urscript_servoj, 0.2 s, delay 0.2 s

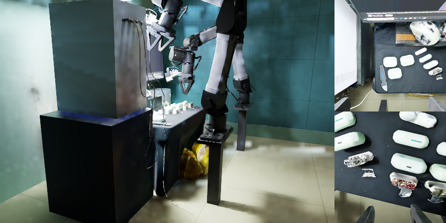R joints 47 105 84 -60 -3 37, 248 -26 94, 5 15 -99, 17 -98 -14, 44. L joints -16 78 100 -85 -6 -14, 274 251 304, 46 -1 -89, -2 -100 0, 92. Camera -209 1203 270, 40 -89 -21, -91 -41 0
servoj([0.8157, 1.8315, 1.4746, -1.0516, -0.0547, 0.6528]) # right
rq_move(132) # right
servoj([-0.2815, 1.3558, 1.7521, -1.4894, -0.1081, -0.2366]) # left
rq_move(0) # left

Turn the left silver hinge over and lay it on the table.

servoj([0.9102, 2.0451, 1.6513, -1.1180, -0.0241, 0.7291]) # right
rq_move(134) # right
